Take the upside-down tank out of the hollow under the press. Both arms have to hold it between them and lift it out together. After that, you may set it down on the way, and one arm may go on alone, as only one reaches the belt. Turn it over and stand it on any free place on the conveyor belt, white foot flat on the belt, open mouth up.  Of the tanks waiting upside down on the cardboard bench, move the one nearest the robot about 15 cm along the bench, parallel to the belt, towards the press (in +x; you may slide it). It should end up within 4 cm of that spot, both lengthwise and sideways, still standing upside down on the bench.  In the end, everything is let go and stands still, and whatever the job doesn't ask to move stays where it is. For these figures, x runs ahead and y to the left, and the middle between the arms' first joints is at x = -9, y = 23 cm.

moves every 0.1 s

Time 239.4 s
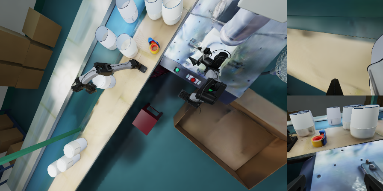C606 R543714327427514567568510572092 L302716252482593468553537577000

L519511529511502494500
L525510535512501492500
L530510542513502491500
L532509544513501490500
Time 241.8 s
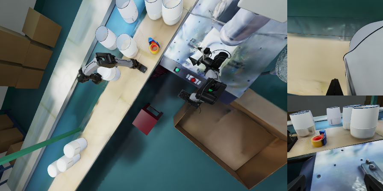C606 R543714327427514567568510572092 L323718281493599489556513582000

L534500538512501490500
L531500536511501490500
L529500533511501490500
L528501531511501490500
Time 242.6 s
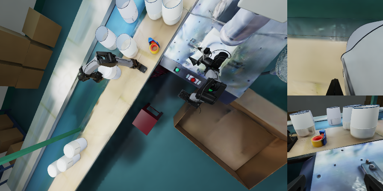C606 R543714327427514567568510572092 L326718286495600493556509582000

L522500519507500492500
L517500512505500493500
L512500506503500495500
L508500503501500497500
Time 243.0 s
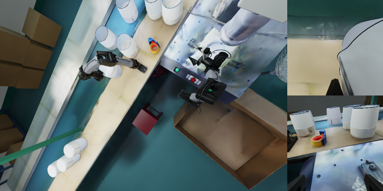C606 R543714327427514567568510572092 L330718291501600499557500582000

L505499500
L503499499
L501499499
hold
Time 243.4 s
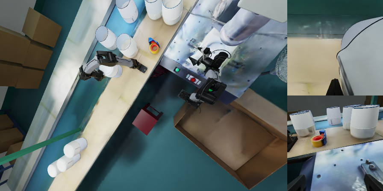C606 R543714327427514567568510572092 L331718291502600500557499582000

L500499498
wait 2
L499499498
L499499498
L499499498
L499499498
L499499498
L499499498
L499499498
L494497491
L488495483
L483486476495500503500
L477481471492500506500
L481480473487500508500
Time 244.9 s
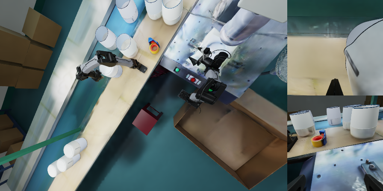C606 R543714327427514567568510572092 L329711288498600496557505582000

L485477477483500510500
L487472481480500512500
L486462483477500517500
L483462486478500519500
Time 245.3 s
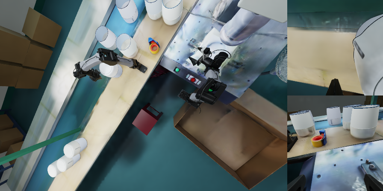C606 R543714327427514567568510572092 L329705285493598483558518580000

L482468486480499518500
L480481485486497513500
L479491485490497510500
L479496487494497508500
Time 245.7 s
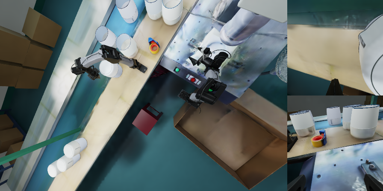C606 R543714327427514567568510572092 L331698285486595471557532576000

L479497489495497508500
L479498490496498508500
L479498490496498508500
L481498491497498507500
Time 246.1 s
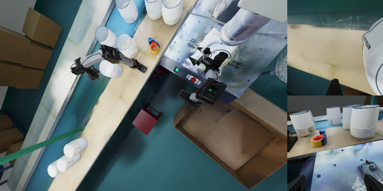C606 R543714327427514567568510572092 L329697284483593469555535576000

L484499493497499506500
L487501495498499504500
L491502497
L495503498
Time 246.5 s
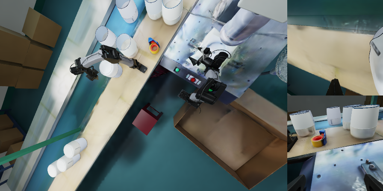C606 R543714327427514567568510572092 L326696282479592466553540575000

L498503500
hold
hold
hold
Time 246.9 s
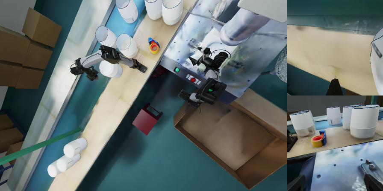C606 R543714327427514567568510572092 L325697282479592466552540575000

hold
hold
hold
hold
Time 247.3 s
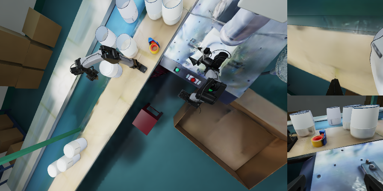C606 R543714327427514567568510572092 L325697282479592466552540575000

hold
hold
hold
hold
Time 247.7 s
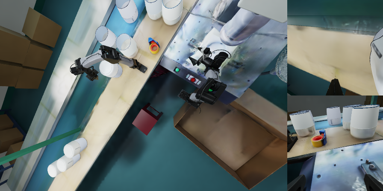C606 R543714327427514567568510572092 L325697282479592466553540575000

hold
hold
hold
hold
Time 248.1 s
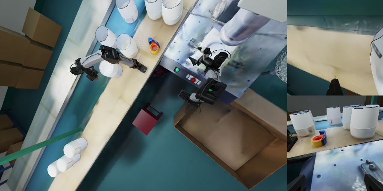C606 R543714327427514567568510572092 L325697282479592466553540575000

done
